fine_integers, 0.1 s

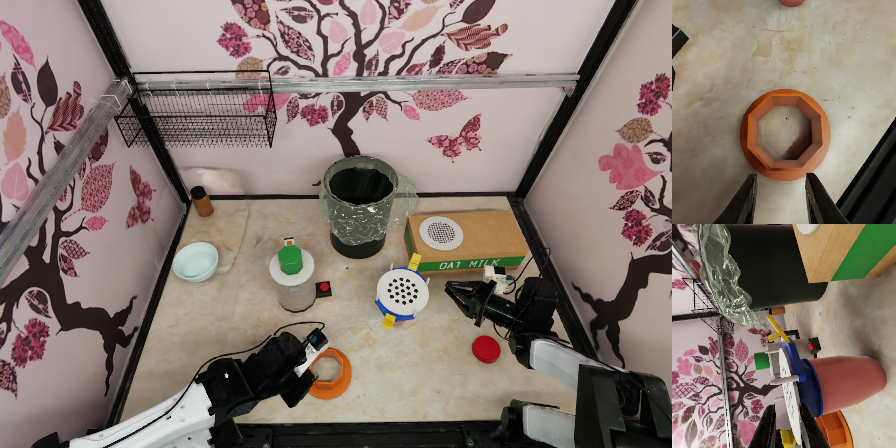R 296 -211 158, 63 76 -20, -16 -12 -98, 14. L 134 126 95, 38 -46 -80, -77 -64 0, 36. Camera -132 62 905, 65 0 -76, -2 -100 -1
29601,-21053,15759,-16684,6503,-4620,1428,13412,12575,9525,24856,-11712,8335,3625

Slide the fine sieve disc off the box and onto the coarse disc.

33035,-22431,14406,-17044,9648,-4923,1377,13398,12598,9500,24872,-11721,8312,3618
